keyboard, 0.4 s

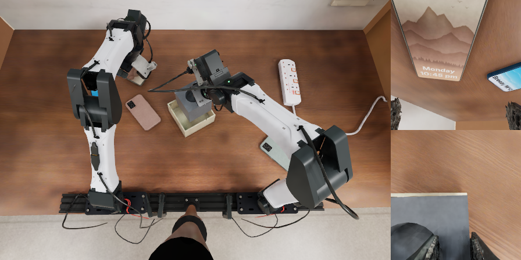R 27 650 377, -25 84 49, 87 -2 49, 23. L -268 718 528, -45 87 23, -41 3 -91, 90. Camera 806, 1 94 34, 100 -1 0

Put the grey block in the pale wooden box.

R> f10 x23
